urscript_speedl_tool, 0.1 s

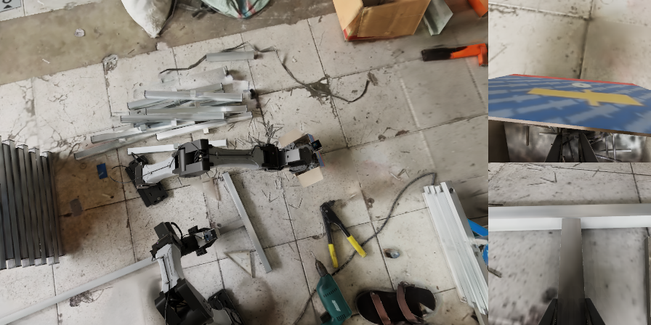R -100 1137 -46, 76 57 31, 38 0 -92, 25. L 234 1108 245, 61 74 27, 41 0 -91, 16. Camera 1169, 0 98 19, 100 0 0

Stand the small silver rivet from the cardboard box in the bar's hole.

speedl(in_tool([0.000, 0.000, 0.000, 0.00, 0.00, 0.00]), a=5) # right
rq_move(255) # right
speedl(in_tool([0.000, 0.000, 0.000, 0.00, 0.00, 0.00]), a=5) # left
rq_move(213) # left
